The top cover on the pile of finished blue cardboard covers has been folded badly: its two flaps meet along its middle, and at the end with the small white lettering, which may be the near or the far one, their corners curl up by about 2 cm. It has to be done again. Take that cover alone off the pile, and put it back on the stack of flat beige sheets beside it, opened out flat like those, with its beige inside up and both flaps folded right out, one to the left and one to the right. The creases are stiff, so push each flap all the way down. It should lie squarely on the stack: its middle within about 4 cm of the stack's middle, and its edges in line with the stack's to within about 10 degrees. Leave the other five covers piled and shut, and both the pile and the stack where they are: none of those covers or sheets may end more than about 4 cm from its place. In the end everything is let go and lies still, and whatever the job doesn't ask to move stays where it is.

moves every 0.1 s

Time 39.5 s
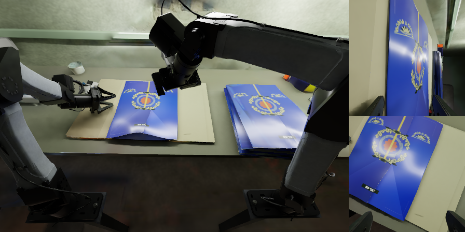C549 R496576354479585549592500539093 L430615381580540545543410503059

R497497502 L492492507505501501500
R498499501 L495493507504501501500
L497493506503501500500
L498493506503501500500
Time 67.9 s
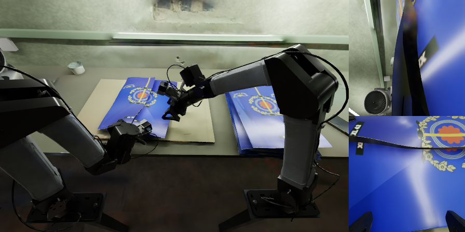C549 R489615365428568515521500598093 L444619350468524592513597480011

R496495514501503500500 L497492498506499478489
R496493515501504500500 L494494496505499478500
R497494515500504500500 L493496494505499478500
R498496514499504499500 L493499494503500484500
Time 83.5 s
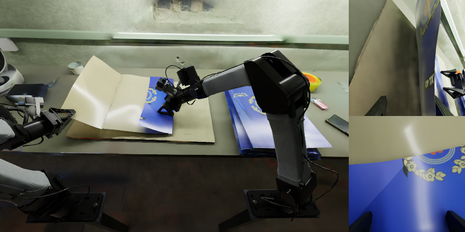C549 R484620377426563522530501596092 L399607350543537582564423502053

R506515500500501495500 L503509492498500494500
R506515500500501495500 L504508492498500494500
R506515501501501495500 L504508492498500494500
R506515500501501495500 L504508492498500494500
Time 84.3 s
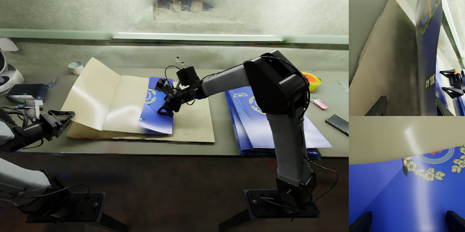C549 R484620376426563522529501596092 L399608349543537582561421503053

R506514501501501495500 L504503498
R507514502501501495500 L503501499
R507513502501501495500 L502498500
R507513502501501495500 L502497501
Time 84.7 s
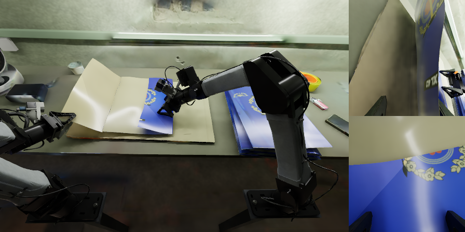C549 R484620376426564522529501596092 L400609348544537582560420505053

R506513502501501496500 L502497501
R506513502501501496500 L502497501
R506513502500501496500 L501498501
R506513502500501495500 L501498501
R506513502501501496500 L501498501
R506512502501501496500 L501498501
R506513502500501495500
R506513501501501496500
R506513502501501496500
R506513502500501496500 L491492497
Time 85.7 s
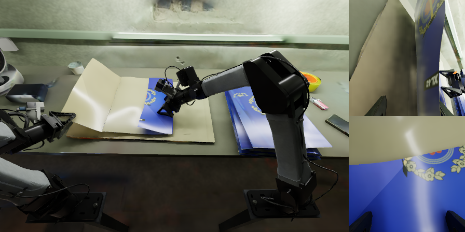C549 R484620376426564522529501596092 L400609348544537582559420505053

R506513501500501495500 L482484493
R505513501501501495500 L471473491502501503500
R506513503501502495500 L462466493505500506500
R505504503501503494500 L469458502506503517539
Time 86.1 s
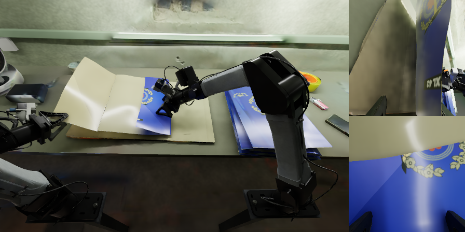C549 R482619374424562519526503597092 L396604343549538579552415508063

R503495503502504493500 L481452510507506525539
R504473505502504493500 L493447513506509529519
R504451506503504495500 L502442515506511529500
R497446501512505495460 L507443516506513529500
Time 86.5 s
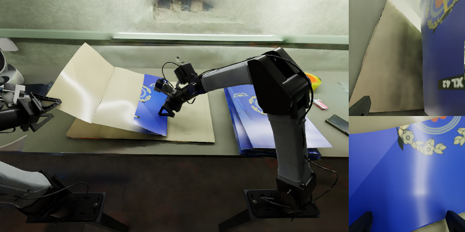C549 R486620373434573517530505595082 L394590346544549575570429505091

R486439497522505497460 L512448515505513528500
R480435499522503502480 L513466510504511520500
R479430496524503503500 L521479512503512520500
R479428495525504503500 L531486515502513520500
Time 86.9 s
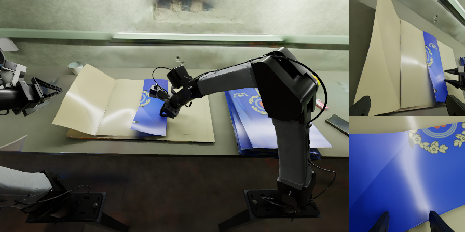C549 R485620368445579527531490595051 L397582349540557572582442499091

R482428500521504506500 L527487512503511517500
R480429505517502511500 L513486507504506511500
R481430503517502511500 L517491509503506511500
R480430497520503508500 L531493516503510515500
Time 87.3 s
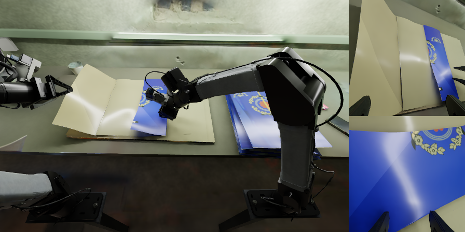C549 R485618365454580539531473591051 L406582353537563568589456492091

R478429498518502510500 L529493512503509512500
R476430501515500513500 L515494504502505507500
R480432505513501514500 L511496503501504506500
R480431499516502511500 L523504509501508511500
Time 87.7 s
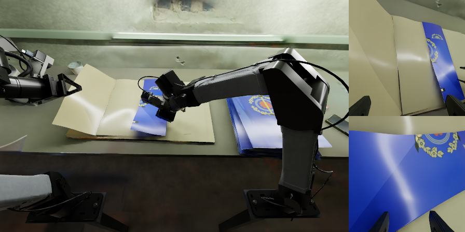C549 R483616362459578547530463588051 L411582356534567566592464489091

R479431499515502513500 L522502508502509510500
R477432498513500515500 L514503503501506506500
R477430497515501513500 L517511504500507509500
R479431497515502512500 L522512505500508509500
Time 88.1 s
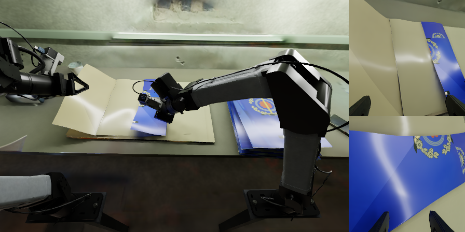C549 R482614360464576554529454584051 L415582359531568566595472484091

R476430491518502511500 L526526505498510512500
R476431488520502510500 L523537506497510514500
R478433490519503510500 L521540505496510514500
R478436489519503509500 L521544504495509513500
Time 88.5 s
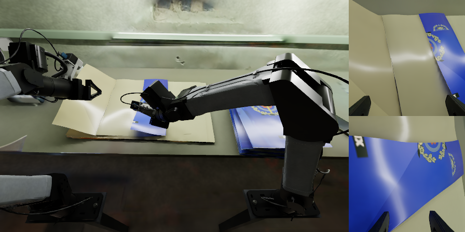C549 R479611354470571564523440577051 L422591363527572564596483478091

R479438489520504509500 L521544506496509513500
R480442489519504510500 L521542505496509512500
R480446487519504509500 L517546502495508509500
R480451487519505508500 L513548501497507507500
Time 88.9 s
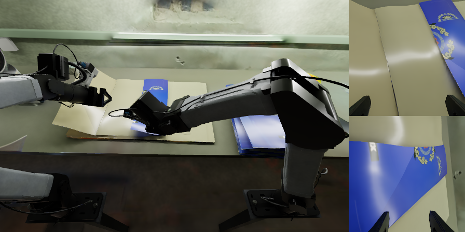C549 R477608348476561576519426565051 L426602367523574563596492475091

R480455488518504509500 L512547499496506505500
R480462484519505507500 L502547494495506504500
R481467480520505504500 L491543493496506503500
R480469476521506502500 L490538492497507503500
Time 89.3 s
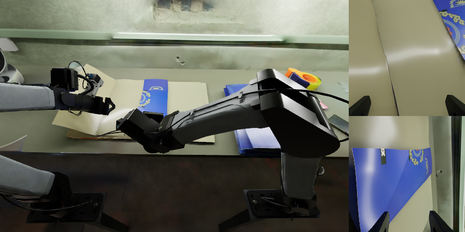C549 R474607342482549586515415551051 L426613368521575563597494475091

R479468475522506502500 L492534491497507502500
R478465477523507504500 L501529491498509501500
R475460478524507506500 L504527491497509501500
R476466489517505511500 L507521491497508500500
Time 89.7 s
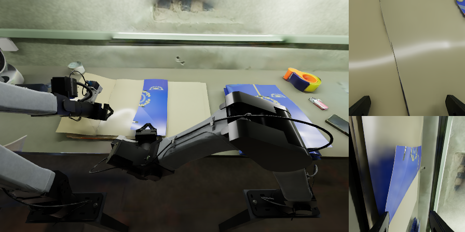C549 R472613332492528596499404528051 L421622368520576562597495476091

R480474498510503515500 L508514492498508500500
R482476503505502516500 L508509493498508500500
R484480503502501516500 L507508493498507500500
R484484503500500516500 L507509493498507500500
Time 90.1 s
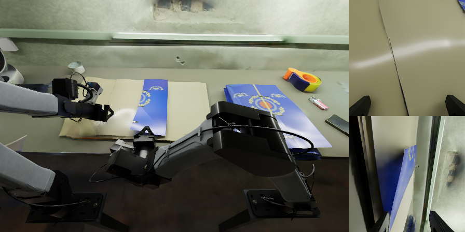C549 R471615331494521597498402521051 L422622368520576562597495475091

R483485502500499517500 L507509493498507500500
R483483502500499517500 L506508494498506501500
R484483502499499516500 L505506495499504500500
R484483502499499516500 L504505495498503500500
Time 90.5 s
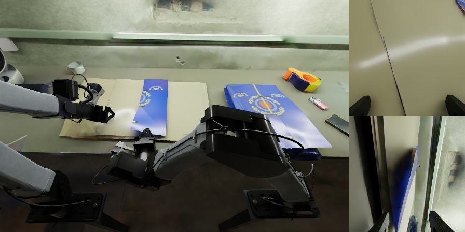C549 R471618331494521598499402521051 L423623367523576560595495470091

R484483502499499516500 L503504496
R484483502499499517500 L502503497
R484483502499499517500 L501502498
R484480502499499517500 L501501499
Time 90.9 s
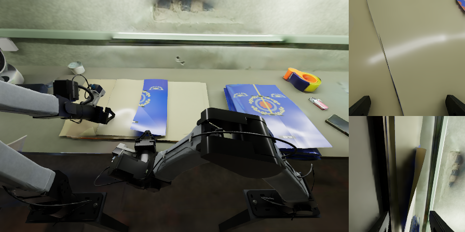C549 R471621331494521598499402521051 L423624366524577559595495469091

R483477502499499516500
R483476502499499517500
R483476502499499517500
R483476502499499517500
R483476502499498517500
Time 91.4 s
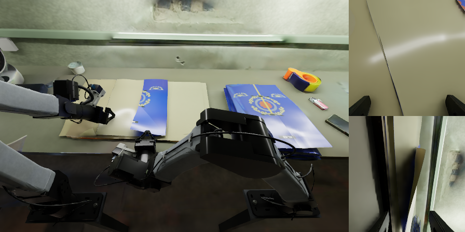C549 R471621331494520598500402520051 L423624366524577559595495469091

R484477502499498515500
R487479501498499511500
R490481501499499508500
R491480501499499509500
